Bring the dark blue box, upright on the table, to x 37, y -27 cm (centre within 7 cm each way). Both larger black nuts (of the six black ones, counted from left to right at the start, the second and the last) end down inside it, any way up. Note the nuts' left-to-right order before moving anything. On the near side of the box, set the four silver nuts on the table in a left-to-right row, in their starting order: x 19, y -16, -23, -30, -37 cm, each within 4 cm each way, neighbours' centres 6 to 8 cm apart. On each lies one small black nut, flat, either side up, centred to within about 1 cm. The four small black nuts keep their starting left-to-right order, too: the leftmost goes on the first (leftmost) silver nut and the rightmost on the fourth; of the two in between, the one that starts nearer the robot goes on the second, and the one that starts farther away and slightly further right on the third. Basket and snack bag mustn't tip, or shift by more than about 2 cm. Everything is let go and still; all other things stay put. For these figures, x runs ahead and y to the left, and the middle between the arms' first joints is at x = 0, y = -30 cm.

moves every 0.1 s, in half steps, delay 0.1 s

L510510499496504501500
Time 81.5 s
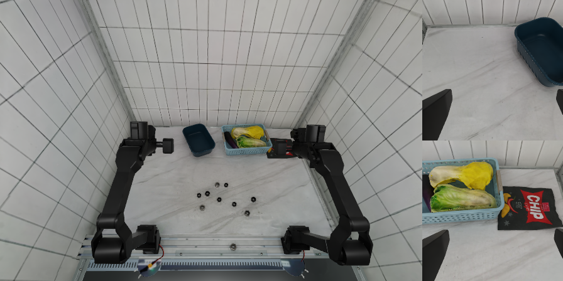C550 R590648375500564577600498501086 L439648376502565576600500498086

L543536498487514503500
L582572491474530506500
L615606475462544511500
L637626451453554516500
L647636422450562522500
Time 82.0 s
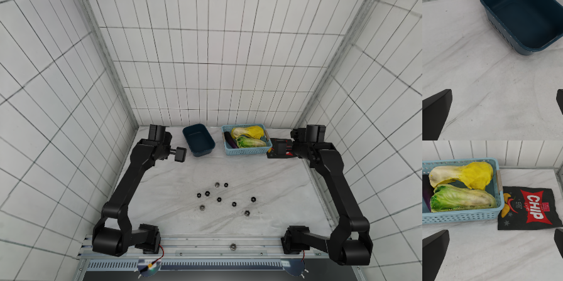C550 R590648375500564577600498501086 L457664372513579560597503475086

L640636393450566527500
L618632370452568533500
L593616360456566535500
L563598365462560535500
L538576378469552532500
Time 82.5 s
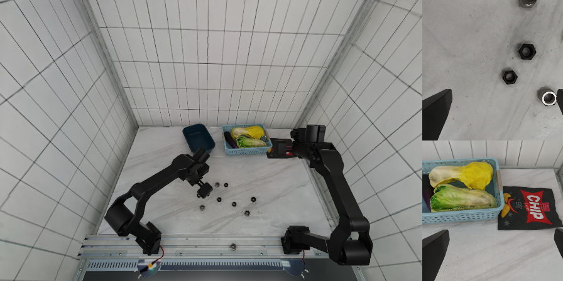C550 R590648375500564577600498501086 L486695343511599513566502425086

L517554406477540525500
L507530444487524516500
L502512477495510507500
hold
hold
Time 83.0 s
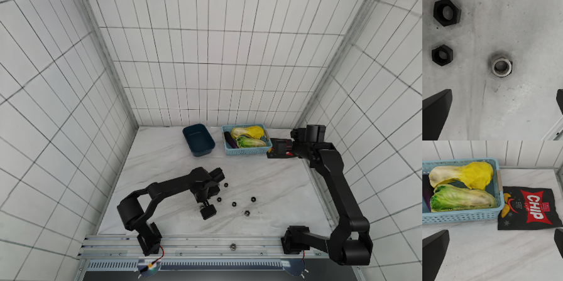C550 R590648375500564577600498501086 L490705327497600498546499411086

hold
hold
L501512502500500500460
L505522503500502500460
L507530502499502498470
L507528502499502498492
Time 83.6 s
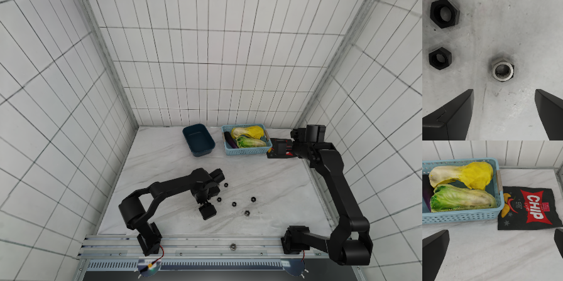C550 R590648375500564577600498501086 L490707327497600498545499411041

L507530502500502500509
L505530503
L505530503500502500500
L503518500
L500520500
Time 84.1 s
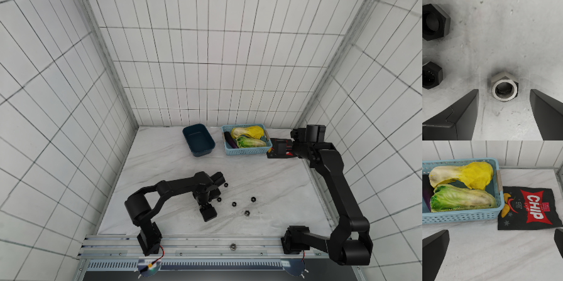C550 R590648375500564577600498501086 L491715328497600497544499410042

L500524500
L500518500
L501508502502500499491
L501504502502500499491
L500504500500500500465
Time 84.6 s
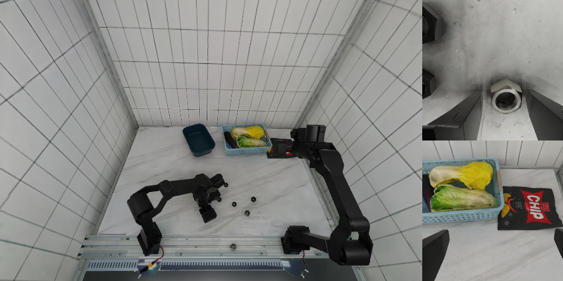C550 R590648375500564577600498501086 L491718328497600497544499410032

L500500500500500500470
L500500500500500500479
L500500500500500500481
L502500499499502498481
L500500500500500500481
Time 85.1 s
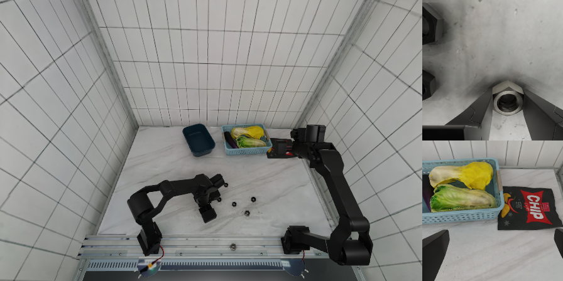C550 R590648375500564577600498501086 L491719328497600498544499410019

L500482500
L500466500
L479456513499488498490
L455458525499478498490
L442458534500470500490
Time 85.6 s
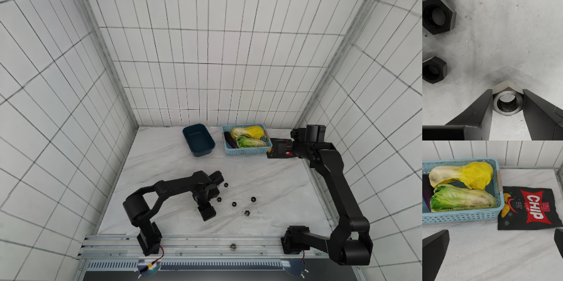C550 R590648375500564577600498501086 L489712329497600497548499412019

L442458531500470500490
L466474519500482500490
L491490505
hold
hold
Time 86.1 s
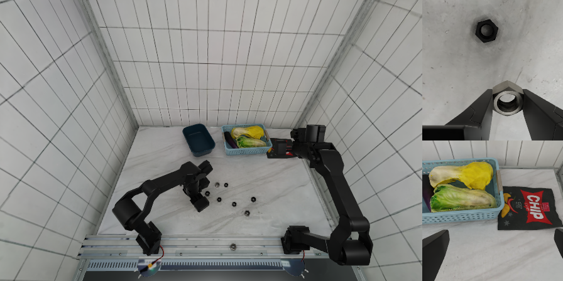C550 R590648375500564577600498501086 L480706334497600497561499420019

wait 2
L494508505
L487518509
L482524510
L484524509
L490516506
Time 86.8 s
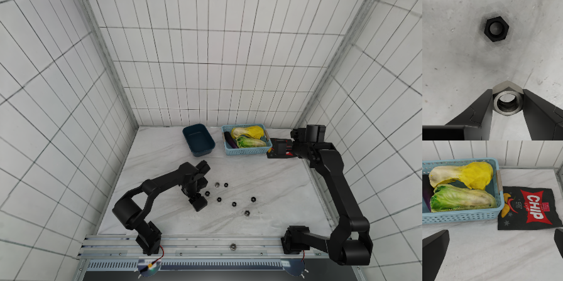C550 R590648375500564577600498501086 L478709335498600497561499421019

L490516506502502499490
L485520507
L482524510
L484522509
L488514505
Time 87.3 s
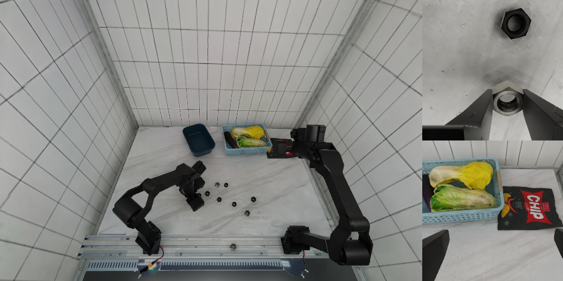C550 R590648375500564577600498501086 L474714337498600497561499420019

L496518501
L500524500
L500520500
L500510500
L499504498500500500518
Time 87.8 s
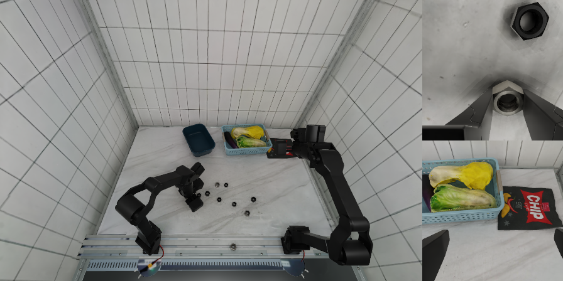C550 R590648375500564577600498501086 L473718338498600497561499420019

L499500498500500500518
L499482498498500501517
L499466498
L516462507500514500500
L534468513500526500500
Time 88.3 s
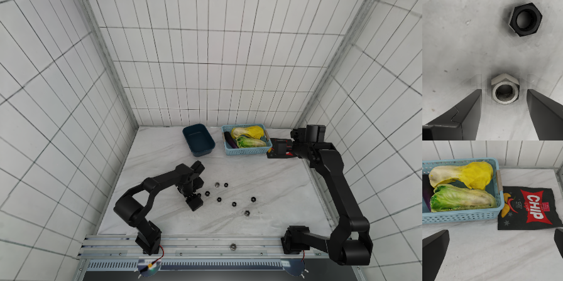C550 R590648375500564577600498501086 L474714338498600497560499420037

L545470519500534500500
L544470518500534500500
L525484510500520500500
L508496503500506500500
hold
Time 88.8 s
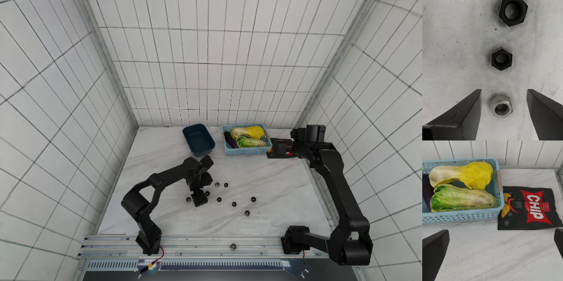C550 R590648375500564577600498501086 L482708342498600497540498408037

hold
hold
L507510502500502500500
L512518505501504502500
L516524507501506502500
L518524506
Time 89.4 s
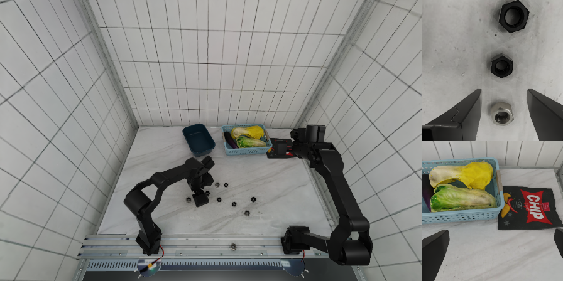C550 R590648375500564577600498501086 L484711342498600497539498408037

L518524506498504501500
L515518505
L508520503
L503526503
L500520500
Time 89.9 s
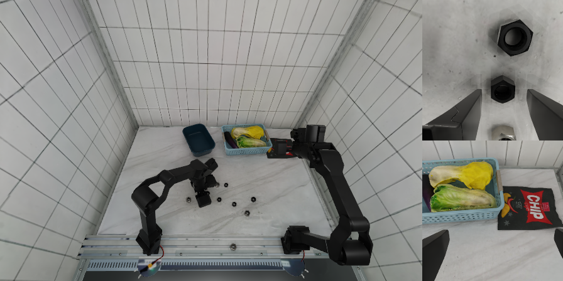C550 R590648375500564577600498501086 L487716343497600497537498407037

L500510500500502500492
L500504500500502500492
L500504500500502500469
L500502500500500500474
L500500500500500500483
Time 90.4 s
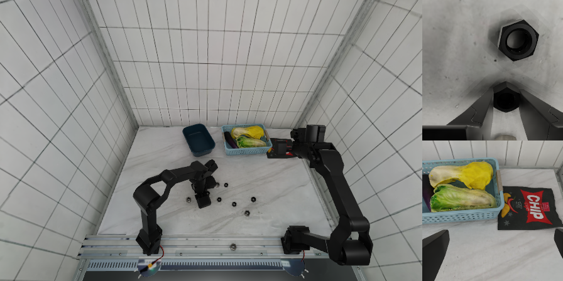C550 R590648375500564577600498501086 L487719344497600497536498407017

L499500498500500500484
L500500500500500500484
L500500500500500500484
L500484500
L500466500
L471452485500494500490
L440446473500488500490
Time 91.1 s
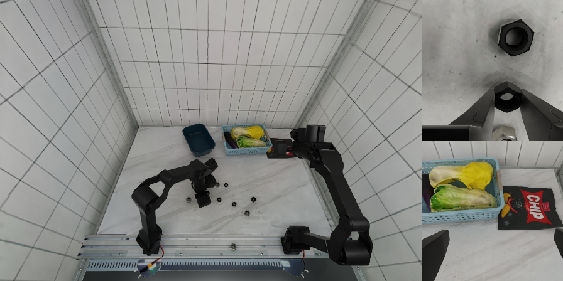C550 R590648375500564577600498501086 L486715343497600497537498407017

L425446467500484500490
L425446464502484499490
L455468478502492499490
L486490493
hold
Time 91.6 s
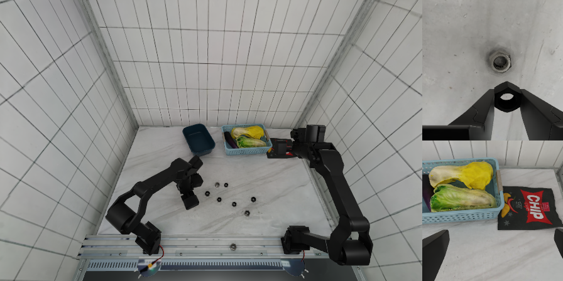C550 R590648375500564577600498501086 L471704336497600497546498411017

hold
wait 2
L503510503
L505522503
L507530505
L508530506
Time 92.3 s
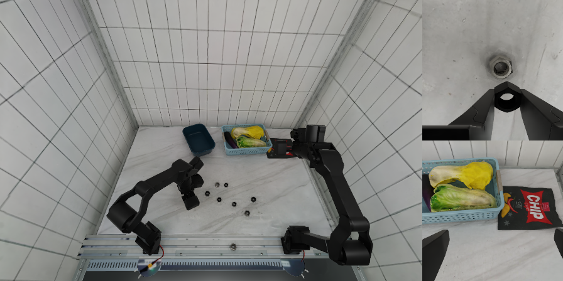C550 R590648375500564577600498501086 L472706337497600497545499411017

L507528505
L507528505
L505522503
L504518502
L503518500
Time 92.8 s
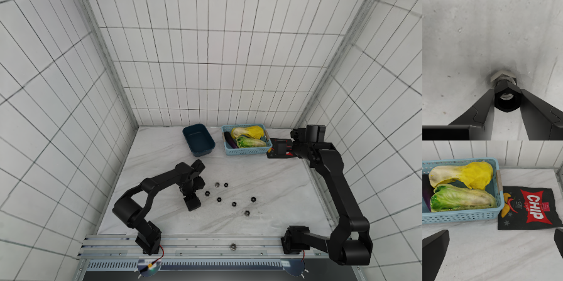C550 R590648375500564577600498501086 L473713338497600497545499411017

L500514500
L500508500
L500502500500498500517
L500500500500498500517
L500484500500500500516
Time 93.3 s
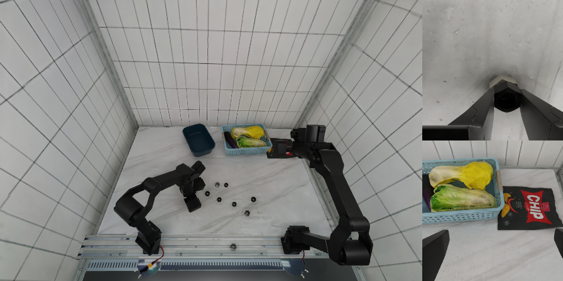C550 R590648375500564577600498501086 L474715338497600497546499411026

L501466502
L520452512500504500507
L539448522500508500509
L530466517500506500505
L510490505
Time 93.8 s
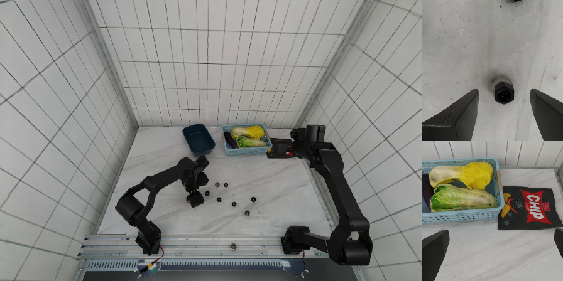C550 R590648375500564577600498501086 L478706340497600497543499410042

hold
hold
hold
L508498506500502500500
L527496522500506500500
L554496538500512500500
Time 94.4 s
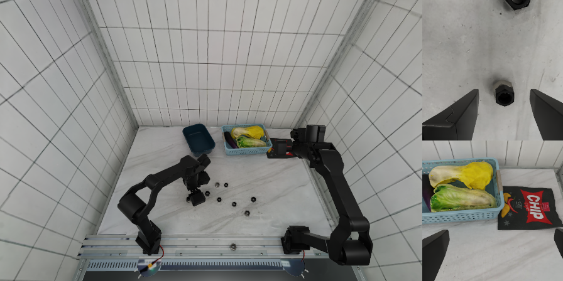C550 R590648375500564577600498501086 L480705342497600497542498409042

L575498551500518500500
L591504557502522499500
L596514554500522500500
L597522549500522500500
L586524539500520500500
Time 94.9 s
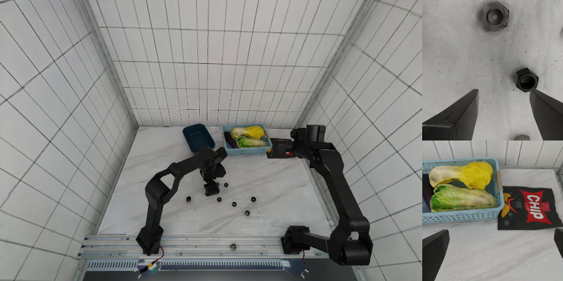C550 R590648375500564577600498501086 L500707355497600497527498404042

L567522529500516500500
L541516515500510500500
L517506504
hold
hold
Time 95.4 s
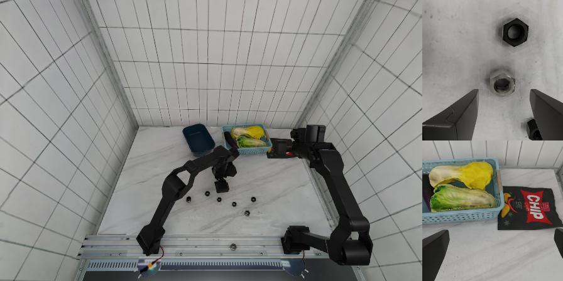C550 R590648375500564577600498501086 L511712359496600497517498401042

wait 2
L500512500
L498524501
L497524500
L500524500
L500526500
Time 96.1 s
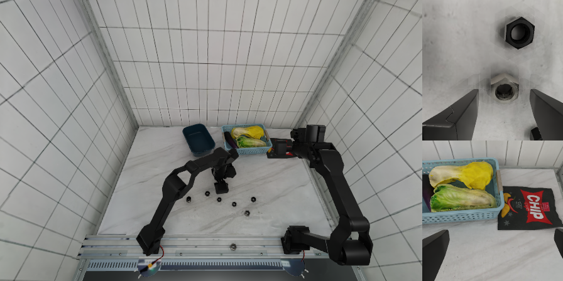C550 R590648375500564577600498501086 L511715360496600497517498401042

L499520498500500500491
L500510500500500500491
L500502500500500500467
L500500500500500500470
L500500500500500500479
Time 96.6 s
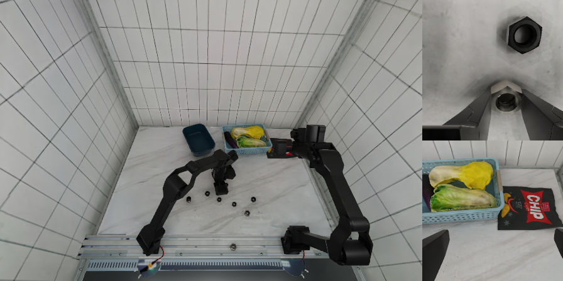C550 R590648375500564577600498501086 L511719360496600497517498401021

L500500500500500500481
L500500500500500500481
L500500500500500500481
L500482500
L500466500
L474450472502494499490
L446442446502488499490
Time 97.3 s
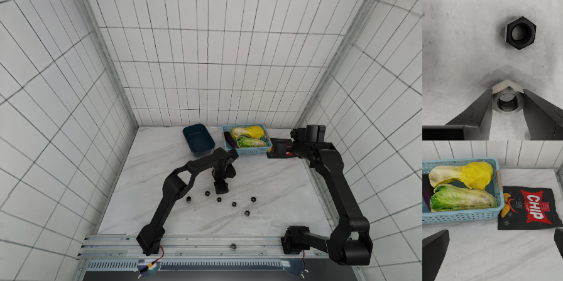C550 R590648375500564577600498501086 L510714359496600497517498402020

L434440432500484500490
L436440434500484500490
L462466459500490500490
L488490486
hold
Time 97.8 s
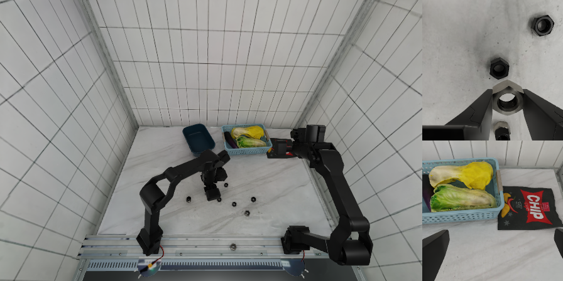C550 R590648375500564577600498501086 L498702346497600497528498404020

hold
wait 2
L495510494
L490516488
L485522486
L487522488
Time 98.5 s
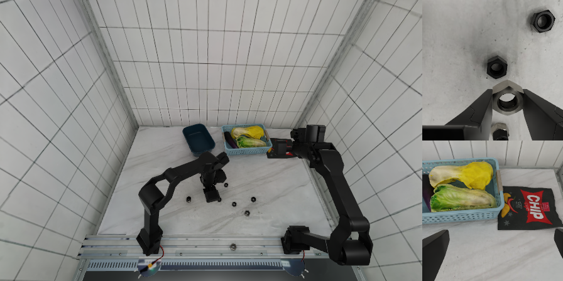C550 R590648375500564577600498501086 L497704345496600497528498404020

L487522488
L487522488
L485522486
L485522486
L485522486
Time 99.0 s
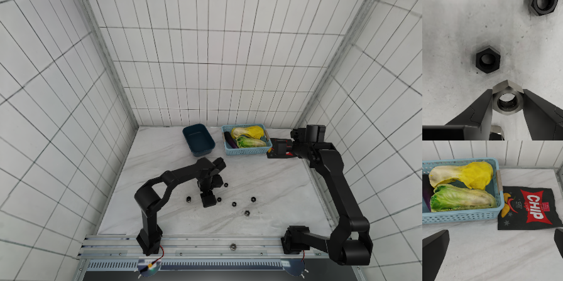C550 R590648375500564577600498501086 L493710341496600497528498404020

L487522488
L485522486499502498490
L487520488
L491524492
L497528497
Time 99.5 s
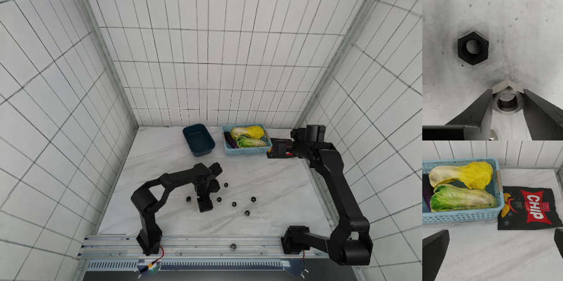C550 R590648375500564577600498501086 L490715338497600497527498404020

L500520500
L500510500
L500506500
L500504500501500502518
L497500500501500502518
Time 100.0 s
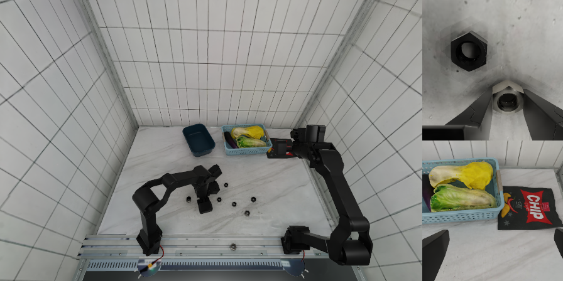C550 R590648375500564577600498501086 L490718338497600497526498404020

L498482501500500500517
L500466500
L530456501500512500500
L557454502500524500500
L571454503500532500500
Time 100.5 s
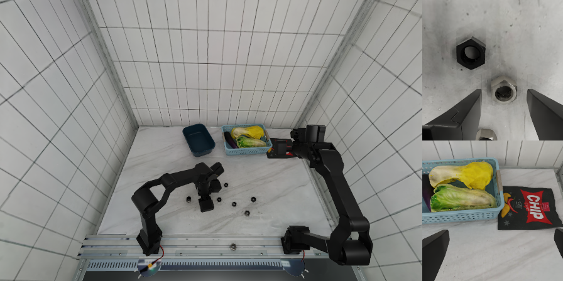C550 R590648375500564577600498501086 L494712338497600497522498402037

L569456501500532500500
L543474501500518500500
L514492501500506500500
hold
hold
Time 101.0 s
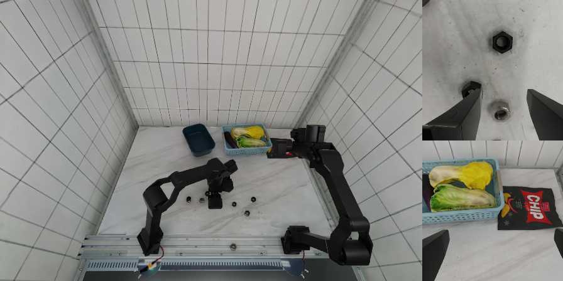C550 R590648375500564577600498501086 L505706338496600497505497400037

hold
hold
L508508501
L517516499
L523520499
L521522500
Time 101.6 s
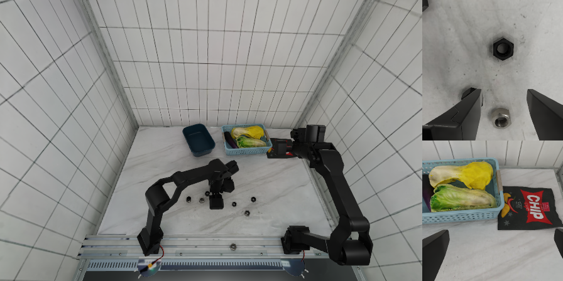C550 R590648375500564577600498501086 L507708338496600497505497400037

L514514501
L516514500500502500500
L520516499
L523520499
L521520500
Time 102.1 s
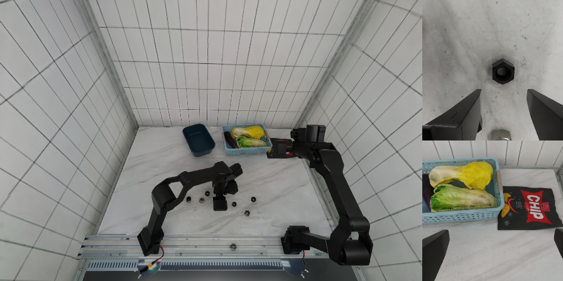C550 R590648375500564577600498501086 L511712338496600497504498400037

L514514501
L506516500
L500524500
L499524498
L500514500500500500492
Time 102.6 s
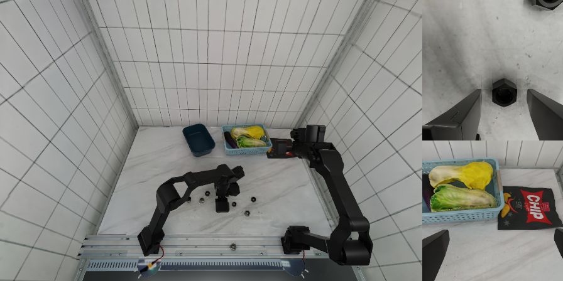C550 R590648375500564577600498501086 L513717338496600498504498400037

L500506500502502499492
L499504498500500500469
L500502500500500500474
L500500500500500500482
L499500498500500500484
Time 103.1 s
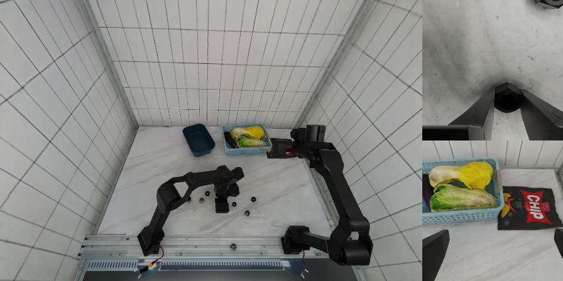C550 R590648375500564577600498501086 L513719338496600498504498400017

L500500500500500500484
L500500500500500500484
L500482500
L500466500
L480452498500490500490
L456446498500480500490
L467466499500486500490
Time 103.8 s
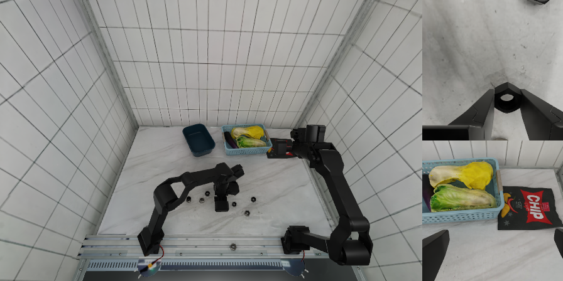C550 R590648375500564577600498501086 L511712338496600498507498400017

L489490499
hold
hold
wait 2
L486500502500494500490
L456500504500480500490
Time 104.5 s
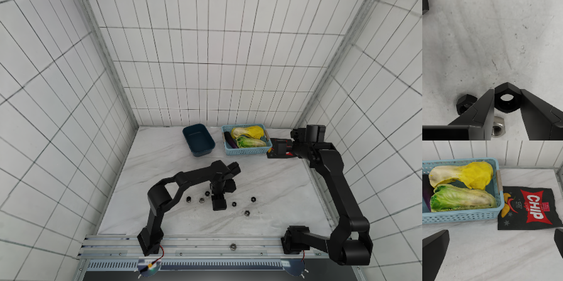C550 R590648375500564577600498501086 L508709338496600498512498401017

L422506501500464500490
L404510495500456500490
L408512491500458500490
L438510489500472500490
L474504494500488500490
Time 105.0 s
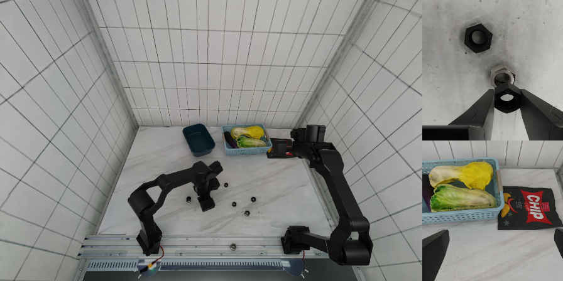C550 R590648375500564577600498501086 L489710337497600497541499409017

L496500498
hold
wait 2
L510506502
L519512507
L525514508
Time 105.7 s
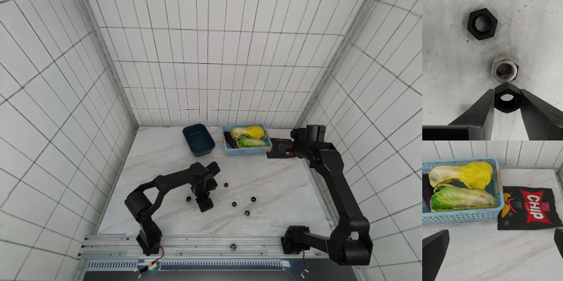C550 R590648375500564577600498501086 L488711336497600497543499410017

L515516505
L504522502
L500516500
L500508500
L500502500500500500517
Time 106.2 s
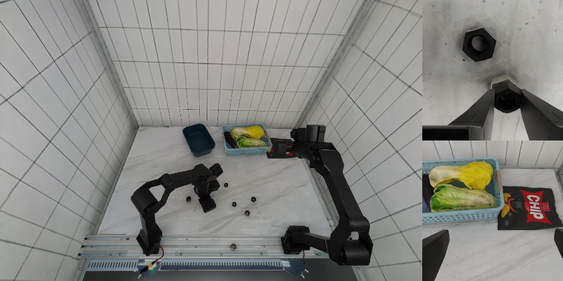C550 R590648375500564577600498501086 L491715337497600497543499410017

L500500500500500500517
L500484500500500500516
L500466500
L513452481500506500507
L524448464500510500509
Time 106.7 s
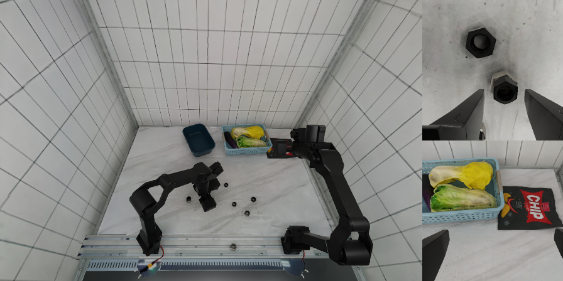C550 R590648375500564577600498501086 L491711337497600497543499410035

L521468472500508500505
L506488492
hold
hold
hold
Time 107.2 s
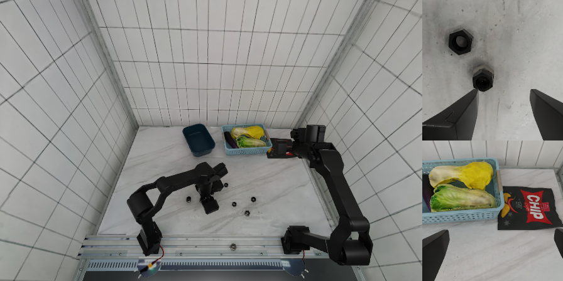C550 R590648375500564577600498501086 L494705333497600497539499408042

hold
L507502496500502500500
L528504481500510500500
L554504462500518500500
L576506438500526500500
L587508418500530500500
L592512398500534500500
